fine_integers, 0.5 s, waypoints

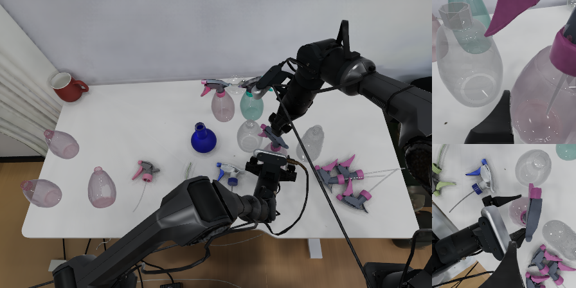R 366 -111 260, 3 16 -99, 77 -64 -8, 61. L 364 -104 68, 86 -26 -44, -29 -96 2, 75. Camera 2 -1 850, 47 9 -88, 0 -100 -10
36622,-11084,26036,-27222,-12674,-1387,6139,36406,-10388,6759,25081,-3519,15577,7525

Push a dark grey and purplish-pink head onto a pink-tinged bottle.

36749,-11464,23072,-28946,-12121,-10,6168,36418,-10938,6217,24905,-3557,15895,3548
